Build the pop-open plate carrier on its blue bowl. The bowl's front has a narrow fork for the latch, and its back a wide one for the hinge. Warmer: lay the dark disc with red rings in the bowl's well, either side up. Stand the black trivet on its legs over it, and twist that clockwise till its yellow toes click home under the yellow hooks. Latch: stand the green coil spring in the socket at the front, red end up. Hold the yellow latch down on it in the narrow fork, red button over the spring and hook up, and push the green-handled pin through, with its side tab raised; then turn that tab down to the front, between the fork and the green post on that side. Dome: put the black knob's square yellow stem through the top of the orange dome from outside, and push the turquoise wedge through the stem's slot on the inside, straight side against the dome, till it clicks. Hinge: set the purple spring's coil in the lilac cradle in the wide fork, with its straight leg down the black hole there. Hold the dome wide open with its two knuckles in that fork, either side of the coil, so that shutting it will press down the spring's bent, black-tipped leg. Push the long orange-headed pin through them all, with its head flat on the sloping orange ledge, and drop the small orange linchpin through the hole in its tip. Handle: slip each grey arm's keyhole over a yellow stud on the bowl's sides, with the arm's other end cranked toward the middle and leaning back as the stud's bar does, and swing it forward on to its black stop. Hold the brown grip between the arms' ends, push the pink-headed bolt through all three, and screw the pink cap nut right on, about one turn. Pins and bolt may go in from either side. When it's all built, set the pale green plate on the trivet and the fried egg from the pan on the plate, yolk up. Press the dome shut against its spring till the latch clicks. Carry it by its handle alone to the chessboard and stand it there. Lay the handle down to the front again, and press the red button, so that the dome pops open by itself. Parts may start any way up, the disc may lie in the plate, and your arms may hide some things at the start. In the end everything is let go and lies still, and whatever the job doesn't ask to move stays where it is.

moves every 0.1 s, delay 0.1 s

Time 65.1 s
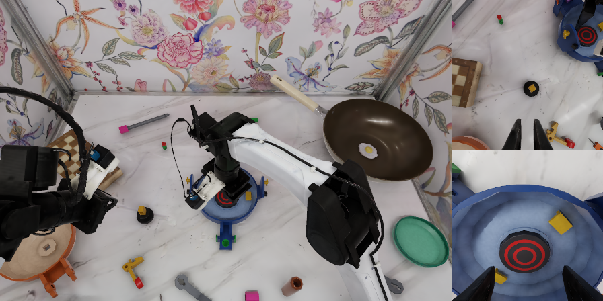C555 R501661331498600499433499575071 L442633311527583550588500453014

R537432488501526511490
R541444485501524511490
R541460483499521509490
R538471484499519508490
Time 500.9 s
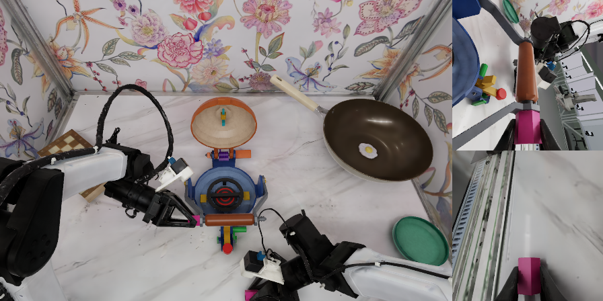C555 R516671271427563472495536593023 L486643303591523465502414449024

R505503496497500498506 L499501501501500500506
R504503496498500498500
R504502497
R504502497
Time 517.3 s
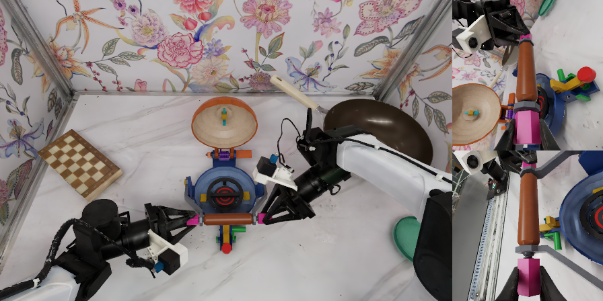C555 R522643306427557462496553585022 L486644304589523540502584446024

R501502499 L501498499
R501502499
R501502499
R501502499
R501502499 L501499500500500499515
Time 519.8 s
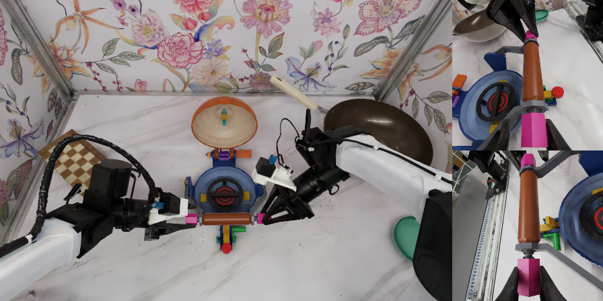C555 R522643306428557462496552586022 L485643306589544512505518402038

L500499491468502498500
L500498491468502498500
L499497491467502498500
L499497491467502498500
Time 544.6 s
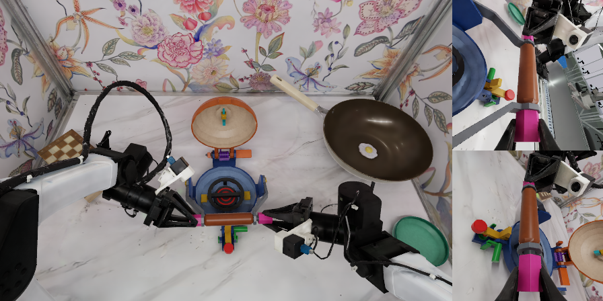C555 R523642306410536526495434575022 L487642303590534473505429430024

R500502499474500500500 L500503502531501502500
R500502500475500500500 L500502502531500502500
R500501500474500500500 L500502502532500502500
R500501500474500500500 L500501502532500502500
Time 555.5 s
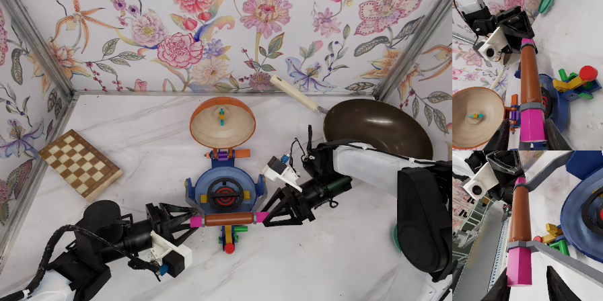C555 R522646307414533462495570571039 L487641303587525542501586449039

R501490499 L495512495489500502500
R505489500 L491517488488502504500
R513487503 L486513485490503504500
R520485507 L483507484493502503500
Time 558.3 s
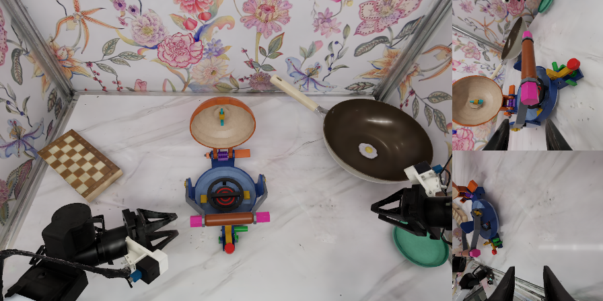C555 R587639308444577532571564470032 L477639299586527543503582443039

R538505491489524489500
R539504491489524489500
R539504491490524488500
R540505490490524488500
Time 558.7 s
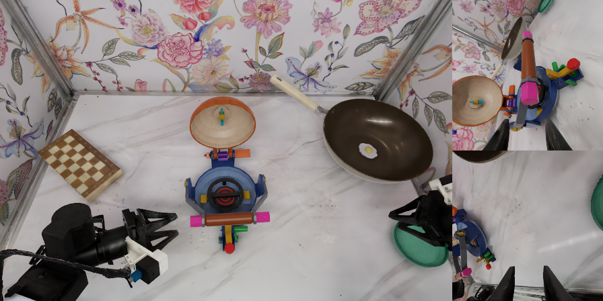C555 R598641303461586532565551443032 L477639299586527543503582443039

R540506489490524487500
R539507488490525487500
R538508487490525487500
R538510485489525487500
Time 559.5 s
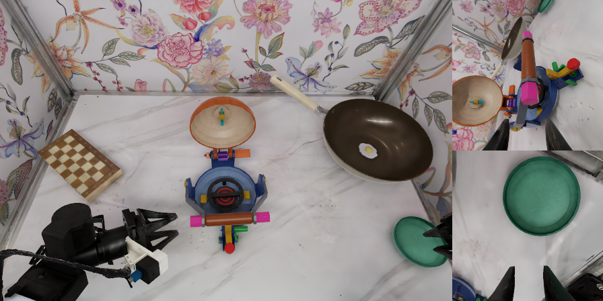C555 R616647294491597522541523412032 L477639299586527543503582443039

R525513488493519489500
R522513490494518489500
R520513492494517489500
R518514492494517490500
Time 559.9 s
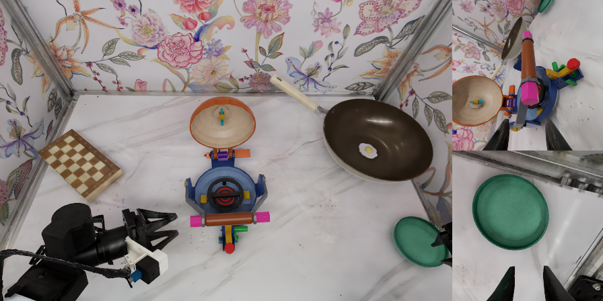C555 R622653289503599512524511404032 L477639299586527543503582443039

R516513494494517490500
R514511496495516490500
R512511498495515491500
R511511497495514491500
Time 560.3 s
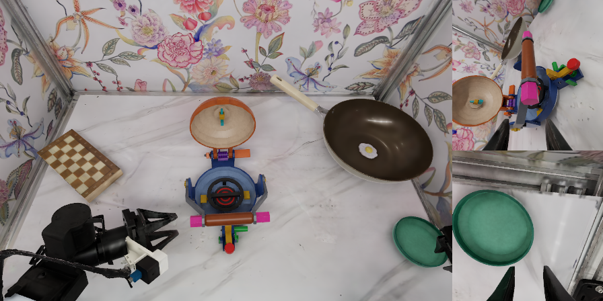C555 R624655286510599506513505401032 L477639299586527543503582443039

R510508499496511493500
R509510498497508495500
R508510498498506496500
R507510498499504497500
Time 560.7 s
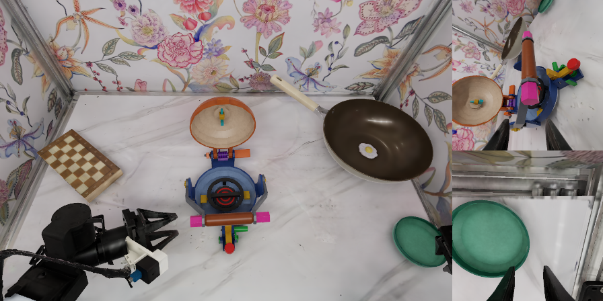C555 R625657286515599502505502400032 L477639299586527543503582443039

R506508499499503497500
R506505500499502497500
R506504501499502498500
R505504500499502498500
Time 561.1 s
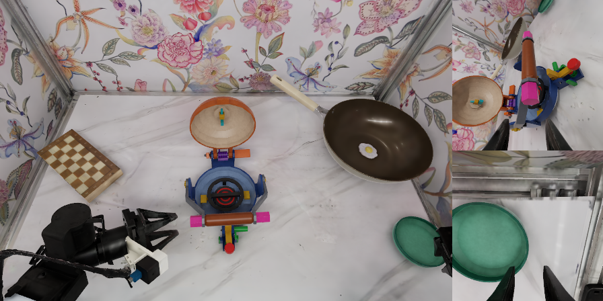C555 R626658285515599502504501400032 L477639299586527543503582443039

R505504500499502498500
R504503500
R503502499
R502501499
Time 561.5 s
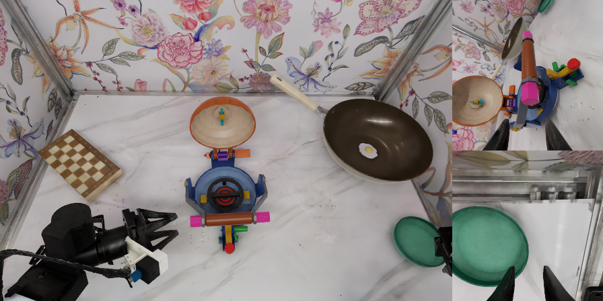C555 R627659286517599501503501400032 L477639299586527543503582443039

hold
hold
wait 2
R506507507503500498500
R511512512505500496500
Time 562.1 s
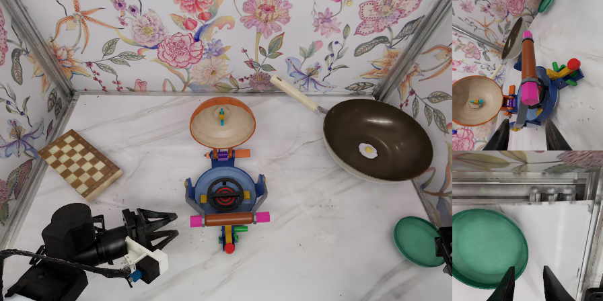C555 R627660286518598501502501400032 L477639299586527543503582443039

R511511512505499496500
R508512509504500497492
R505512506503500498492
R503510503502500499495
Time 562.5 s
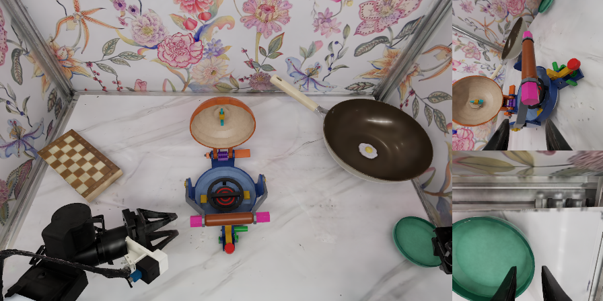C555 R629664287520598503502503400026 L477639299586527543503582443039

R501510502501500500500
R501508502501500500500
R500508501
R499508499500500501500
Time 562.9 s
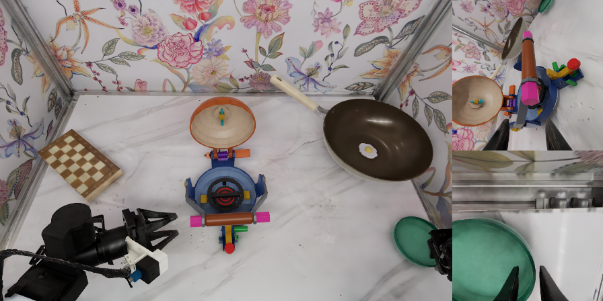C555 R629668287519598503502502400024 L477639299586527543503582443039

R498506499500500501500
R498506499
R497505498499500502492
R496504497499500502492
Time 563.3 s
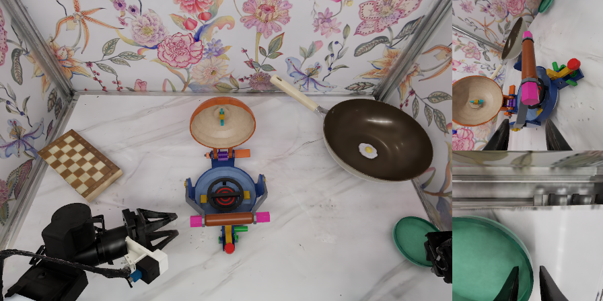C555 R628670286518598502503501400020 L477639299586527543503582443039

R498502498499500502480
R498501499500500501483
hold
hold
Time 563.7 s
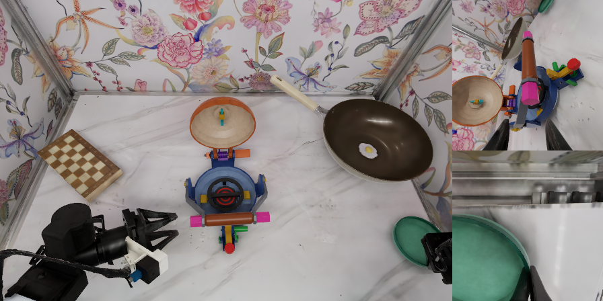C555 R627671286518598501502501400004 L477639299586527543503582443039

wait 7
R498493500
R497486501500499501496
R493472503501491500496
R491458505502483499496
R484445511504477497496
R476439515505472497496
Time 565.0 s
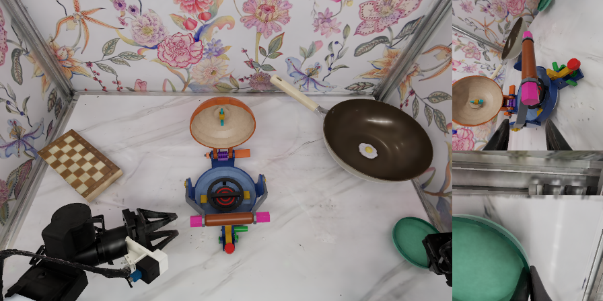C555 R625663285517599502511500401004 L477639299586527543503582443039

R463443516503471498496
R455448515502471499496
R454458514501474500496
R457464512501478500496
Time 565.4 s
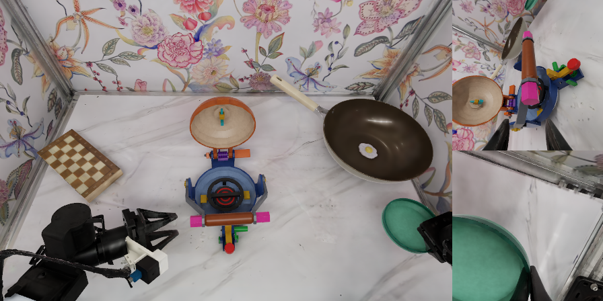C555 R614649291518598511538503407004 L477639299586527543503582443039

R464470511501482500496
R465471513502483499496
R465471515504484498496
R466472516505485498496
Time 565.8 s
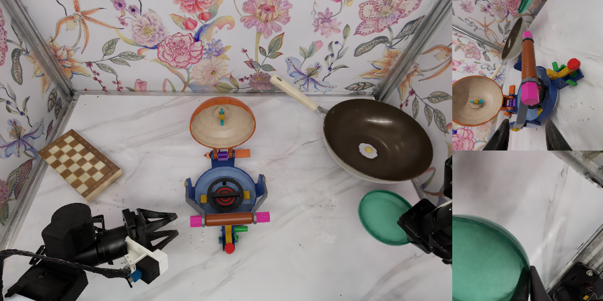C555 R601642295514598513558502419004 L477639299586527543503582443039

R466472516505486498496
R467473517505486497496
R468474518505487497496
R468477520505487497496
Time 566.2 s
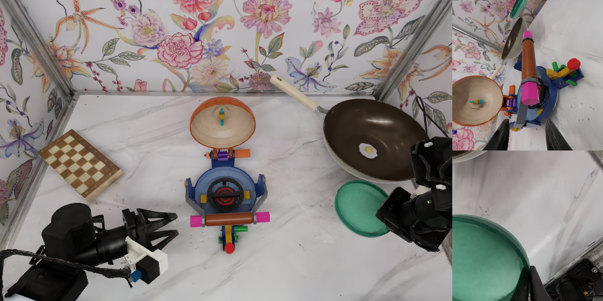C555 R588636300511598518573504432004 L477639299586527543503582443039

R467478521505487498496
R468479521505487498496
R466479522505486498496
R465479522506486498496
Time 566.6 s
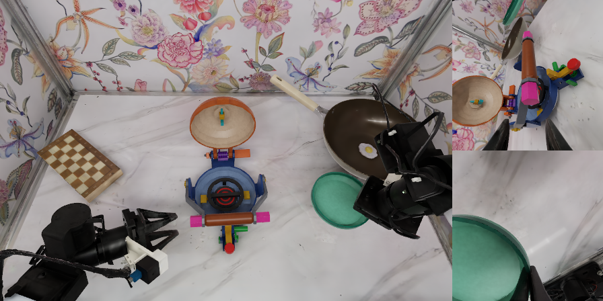C555 R577632305508598520584504446004 L477639299586527543503582443039

R466480522506486498496
R465480523506486498496
R464481524506485498496
R464482524506485498496
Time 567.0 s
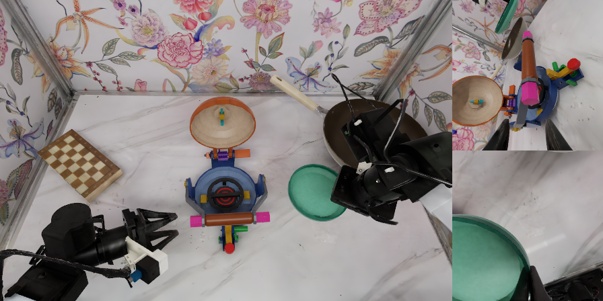C555 R564629310506597523592504461004 L477639299586527543503582443039

R463483524506484498496
R462483525507483499496
R462483525507482499496
R460485525507482499496
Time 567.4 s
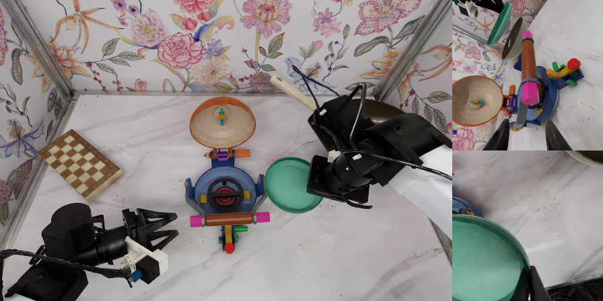C555 R553626316503597524597503476004 L477639299586527543503582443039

R458485527508481499496
R458486527508481500496
R457489527508481500496
R456491527508481501496
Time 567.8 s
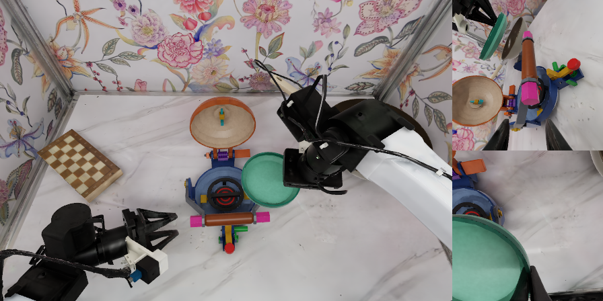C555 R539626322500597526600501496004 L477639299586527543503582443039

R455492526508481501496
R455498525508480501496
R454503525507479502496
R456505523507480502496
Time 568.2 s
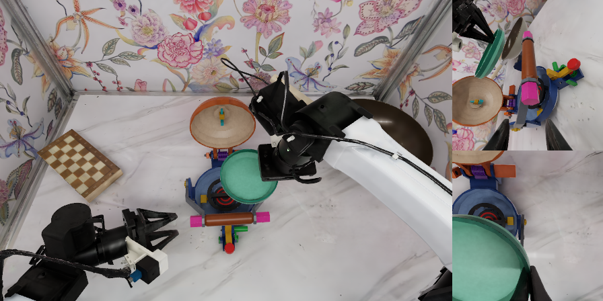C555 R527628328497596527599499514004 L477639299586527543503582443039

R461513521507485503496
R467517518507491504496
R473519515506494505496
R480514512505496504496
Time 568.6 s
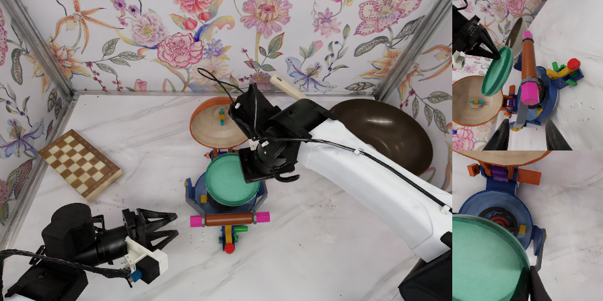C555 R520634331494596528597499524004 L477639299586527543503582443039

R483512511505497504496
R485510510505497504496
R486510509505498504496
R486509508505498504496
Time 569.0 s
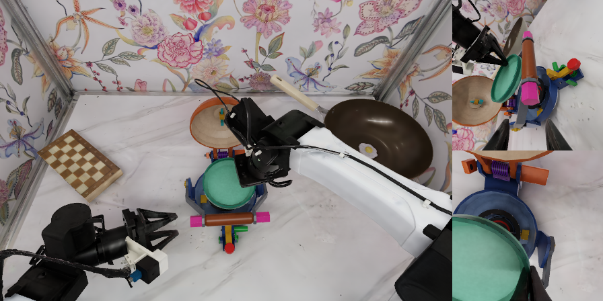C555 R519641332494596528597499525004 L477639299586527543503582443039

R486506508505498504496
R487504508505498504496
R488503508504498503496
R488503507504498503496
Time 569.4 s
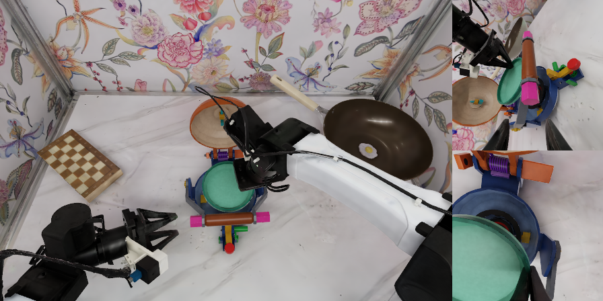C555 R518645332493595529597499525004 L477639299586527543503582443039

R488504507504498503496
R489503506504498503496
R489500506503498503496
R489497507504498503496
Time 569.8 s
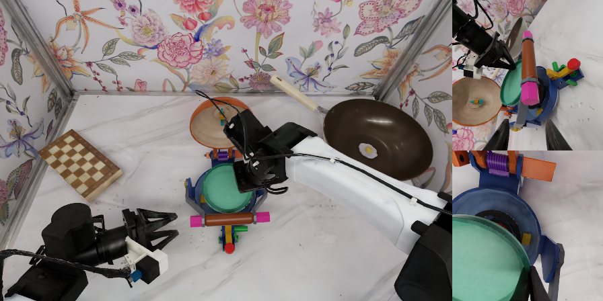C555 R518647332493595529597499525004 L477639299586527543503582443039

R489496507504498503496
R489496506503498503496
R490496506503498502496
R491497505503498502496
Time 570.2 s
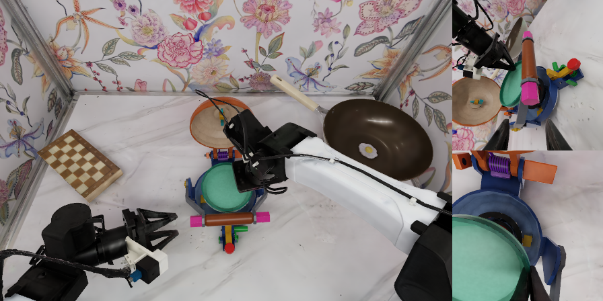C555 R517647333492595530597500525004 L477639299586527543503582443039

R493496504502498502496
R495495504
R497495503
R498496502
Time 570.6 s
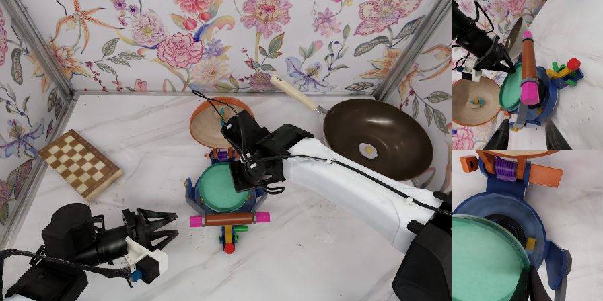C555 R516647333491595531596500527004 L477639299586527543503582443039

R499497502
hold
hold
hold
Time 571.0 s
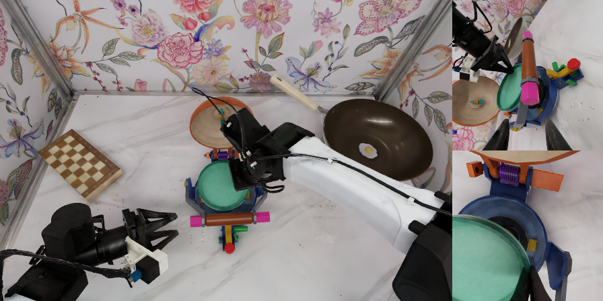C555 R515646334490594532596501527004 L477639299586527543503582443039

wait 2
R505509495495501498496
R509517491489501497496
R508523492486500496496
R507525495485500496496
R504523503489500497496
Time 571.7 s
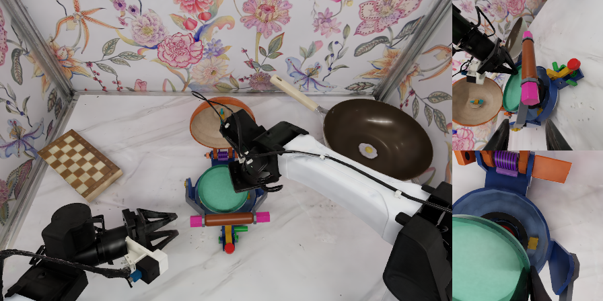C555 R515651333492597524596502527004 L477639299586527543503582443039

R502519506492500498496
R502512505495500499496
R503510504498501499496
R503509504
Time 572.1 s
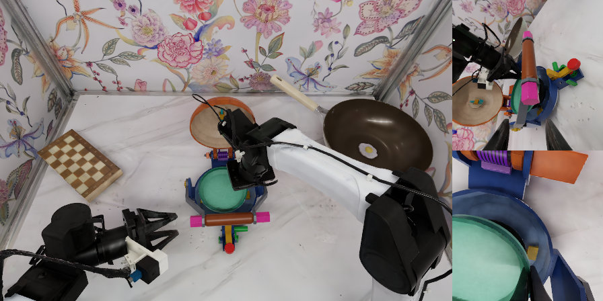C555 R515657336493598518596501527004 L477639299586527543503582443039

R502509504
R503511504
R504511502
R504507501
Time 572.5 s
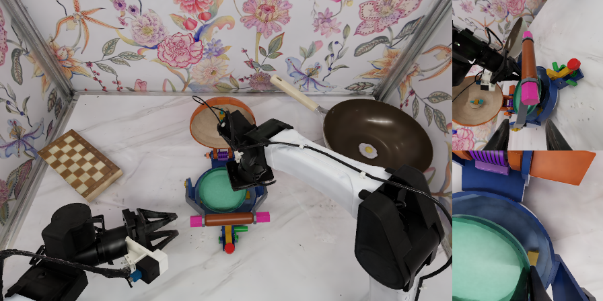C555 R515659337494598518596501527004 L477639299586527543503582443039

R505508499
R506511496
R508512493497501497496
R509512492496501497496
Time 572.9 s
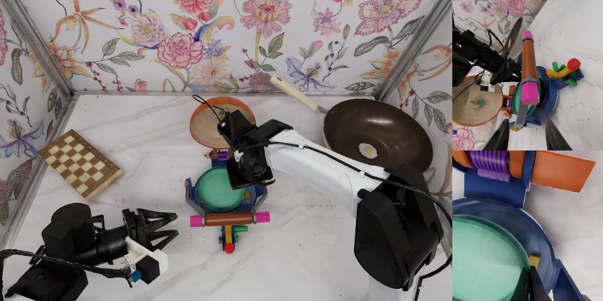C555 R514660338493598519596502527004 L477639299586527543503582443039

R508510493497501497496
R508510493496501497496
R508510493496501497496
R508509493497501498496
R508508493497501498496
